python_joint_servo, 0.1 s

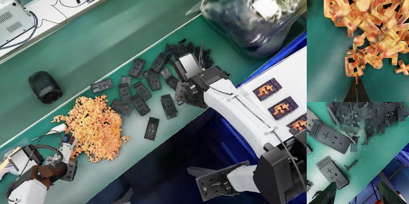R joints 10 96 67 -55 7 43, 318 -193 88, 14 -10 -99, -54 -84 1, 67. L joints 23 86 38 -35 12 53, 235 293 14, 20 -14 -97, -52 -86 1, 5. Camera 152 -2 779, 27 -8 -96, -31 -95 0
right.servo_j([0.182, 1.669, 1.178, -0.956, 0.124, 0.743])
right.gripper.move(0.067)
left.servo_j([0.400, 1.494, 0.662, -0.604, 0.201, 0.928])
left.gripper.move(0.005)

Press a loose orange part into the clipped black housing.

right.gripper.move(0.068)
left.servo_j([0.464, 1.559, 0.742, -0.631, 0.213, 0.995])
left.gripper.move(0.002)
